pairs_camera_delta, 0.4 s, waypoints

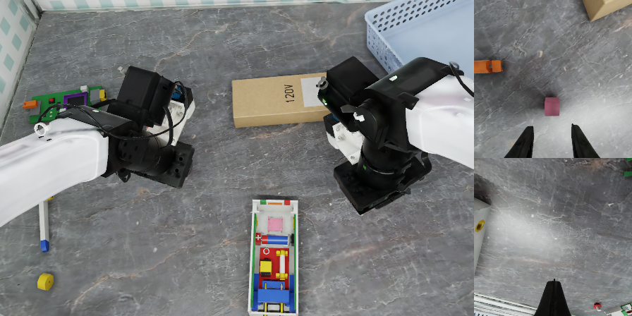R 195 60 655, 13 50 86, 89 -44 12, 0. L -103 11 751, 22 15 96, 92 29 -25, 38. Camera 713, -9 -47 -88

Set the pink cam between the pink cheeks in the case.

R: position x=+0 y=+0 z=+0 | L: position x=+7 y=+4 z=+29 rotation rx=-0.9 ry=-0.4 rz=+0.3 grip=-1
